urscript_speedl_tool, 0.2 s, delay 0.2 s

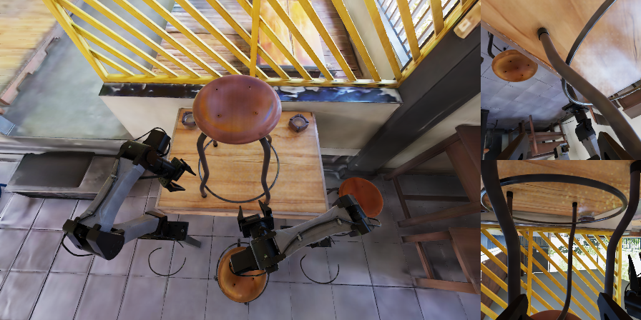R 31 695 177, -23 45 86, -96 3 -27, 66. L -208 719 285, 51 86 -5, 59 -31 75, 66. Camera 942, -1 89 46, 100 1 0

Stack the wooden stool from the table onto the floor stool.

speedl(in_tool([-0.087, -0.058, 0.021, 0.12, -0.10, 0.10]), a=5) # right
rq_move(72) # right
speedl(in_tool([0.050, 0.127, -0.054, -0.27, -0.23, -0.32]), a=5) # left
rq_move(72) # left
